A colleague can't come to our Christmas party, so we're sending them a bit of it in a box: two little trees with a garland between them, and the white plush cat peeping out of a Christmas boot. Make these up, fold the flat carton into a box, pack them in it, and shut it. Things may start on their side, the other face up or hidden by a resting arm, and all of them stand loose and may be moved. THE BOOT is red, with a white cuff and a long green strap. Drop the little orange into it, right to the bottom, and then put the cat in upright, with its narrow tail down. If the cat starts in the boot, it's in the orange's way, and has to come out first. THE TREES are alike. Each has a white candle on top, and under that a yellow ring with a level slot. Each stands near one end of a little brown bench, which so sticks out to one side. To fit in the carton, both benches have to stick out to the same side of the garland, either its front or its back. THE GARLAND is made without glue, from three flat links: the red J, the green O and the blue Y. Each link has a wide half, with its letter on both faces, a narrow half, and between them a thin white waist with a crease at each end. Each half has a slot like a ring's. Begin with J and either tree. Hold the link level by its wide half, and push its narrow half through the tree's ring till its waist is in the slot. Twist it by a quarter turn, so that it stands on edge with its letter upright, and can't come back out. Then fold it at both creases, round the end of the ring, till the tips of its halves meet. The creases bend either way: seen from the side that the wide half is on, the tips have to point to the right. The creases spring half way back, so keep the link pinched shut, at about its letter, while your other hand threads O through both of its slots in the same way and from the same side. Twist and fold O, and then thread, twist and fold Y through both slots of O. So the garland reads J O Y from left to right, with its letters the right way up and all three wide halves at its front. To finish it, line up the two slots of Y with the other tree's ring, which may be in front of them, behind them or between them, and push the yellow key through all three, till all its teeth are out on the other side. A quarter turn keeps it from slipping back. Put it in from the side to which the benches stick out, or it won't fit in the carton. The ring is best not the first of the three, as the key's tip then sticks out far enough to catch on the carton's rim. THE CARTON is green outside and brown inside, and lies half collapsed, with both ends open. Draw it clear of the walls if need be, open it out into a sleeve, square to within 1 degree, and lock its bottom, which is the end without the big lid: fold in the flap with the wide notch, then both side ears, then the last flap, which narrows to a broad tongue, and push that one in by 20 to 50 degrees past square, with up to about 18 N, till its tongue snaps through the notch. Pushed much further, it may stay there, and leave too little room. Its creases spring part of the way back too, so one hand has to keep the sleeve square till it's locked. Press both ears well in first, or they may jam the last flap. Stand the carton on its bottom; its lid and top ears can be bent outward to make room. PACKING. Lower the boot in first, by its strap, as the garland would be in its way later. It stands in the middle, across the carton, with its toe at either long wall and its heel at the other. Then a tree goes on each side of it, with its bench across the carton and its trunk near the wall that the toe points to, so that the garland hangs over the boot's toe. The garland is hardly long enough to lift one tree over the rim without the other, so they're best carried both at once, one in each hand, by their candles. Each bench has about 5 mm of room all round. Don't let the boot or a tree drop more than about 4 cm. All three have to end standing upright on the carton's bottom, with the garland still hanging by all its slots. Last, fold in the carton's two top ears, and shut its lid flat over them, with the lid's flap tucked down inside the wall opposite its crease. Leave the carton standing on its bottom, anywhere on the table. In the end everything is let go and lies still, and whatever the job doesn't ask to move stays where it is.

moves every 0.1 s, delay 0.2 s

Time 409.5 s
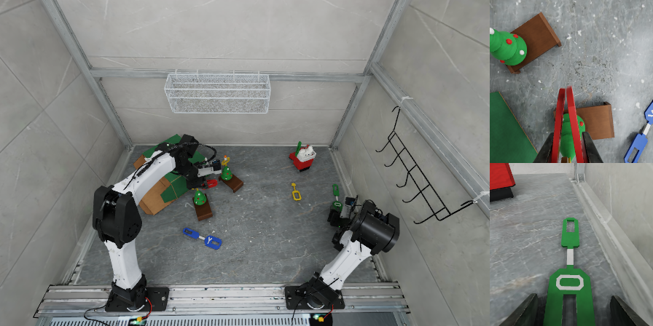C550 R615720364517540590598499483066 L468689370539592510525501403025

R495510494496500502500
R495510494496500502500
R495510494496500502500
R495510494496500502500
R495510494496500502500
R495510495496500502500
R496510495496500502500
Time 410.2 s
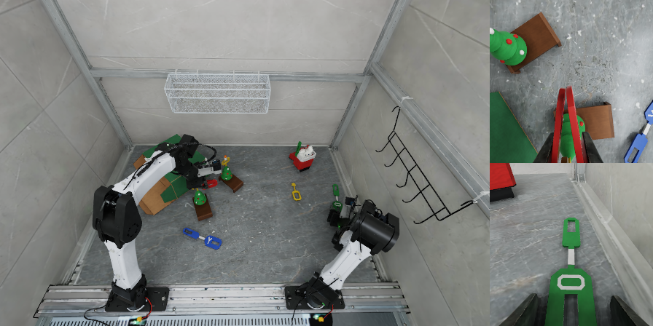C550 R615720363517539590598498482066 L468689370539592510525501403025

R496510495496500503500
R496510495496500503500
R496510495496500503500
R496510496496500503500
R496510496496500503500
R496510496496500503500
R496510496496500503500
R496510496496500503500
R496510496497499503500
R496510496497499503460
R496510496497499503460
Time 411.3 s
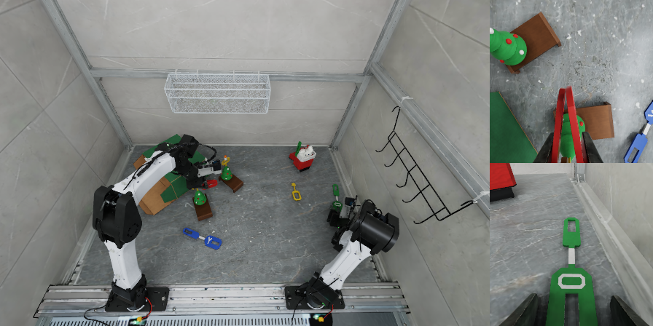C550 R615720363517539590598498482066 L468689370539592510525501403025

R499509496496501502460
R501509496496501501460
R501509495496501501460
R501509495496501501460
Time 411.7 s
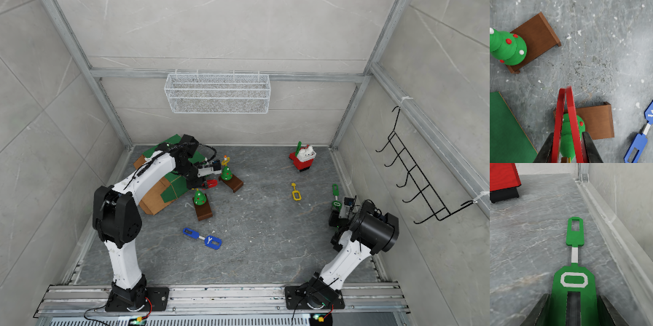C550 R614720363515539591599500484043 L468689370539592510525501403025

R501509495496501501490
R501509495496501501490
R501509495496501501490
R501509495496501501490
R501509495496501501490
R501509495496501501490
R501509495496501501490
R501509495496501502490
R497489494496501501490
R494469493497500501490
R481465490498499501490
R473465492501497499490
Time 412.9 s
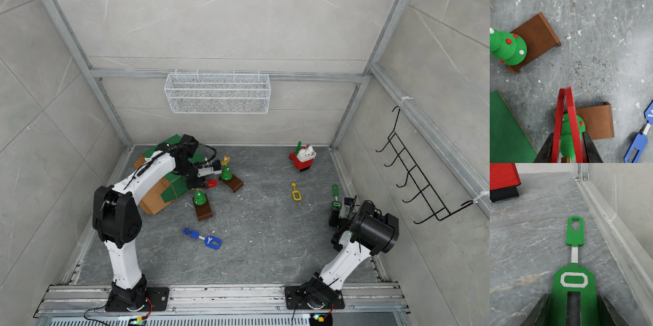C550 R612719361515544589599501483043 L468689370539592510525501403025

R466475491502496499490
R477482494502498499490
R479478496505499498490
R478474498507499497490
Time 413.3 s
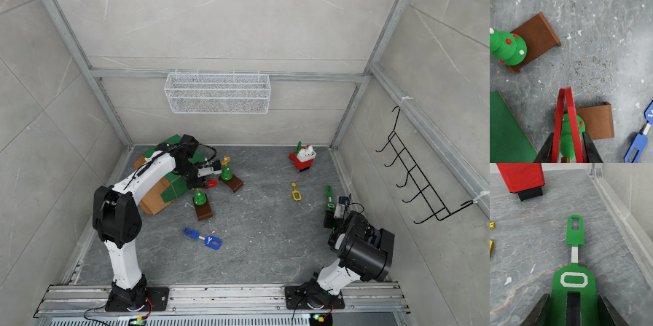C550 R600714357509548587599502489043 L468689370539592510525501403025

R469471496508498497490
R478471499509499497490
R479472499509500497490
R477474498508500498490
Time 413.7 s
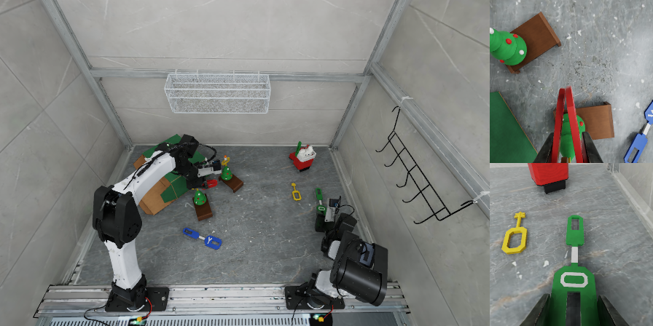C550 R588711353504548588600501494043 L468689370539592510525501403025

R469473496508499499490
R479473498509500499490
R480475497508501500490
R477478495506502500490
